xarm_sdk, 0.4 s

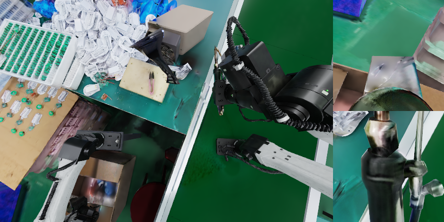R 202 -165 161, 42 7 -90, 17 -99 0, 32. L -391 537 -218, 8 92 -38, 97 1 25, 56. Camera 51 0 552, 17 3 -99, 5 -100 -2
right.set_servo_cartesian([202.3, -165.1, 160.7, 179.9, -25.5, 10.0])
right.set_gripper_position(288)
left.set_servo_cartesian([-391.3, 537.2, -218.3, 146.8, -63.4, 121.2])
left.set_gripper_position(503)

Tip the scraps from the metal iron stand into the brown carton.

right.set_servo_cartesian([202.3, -165.1, 160.7, 179.8, -25.5, 10.0])
right.set_gripper_position(0)
left.set_servo_cartesian([-372.4, 534.6, -220.4, 119.5, -62.9, 144.6])
left.set_gripper_position(135)
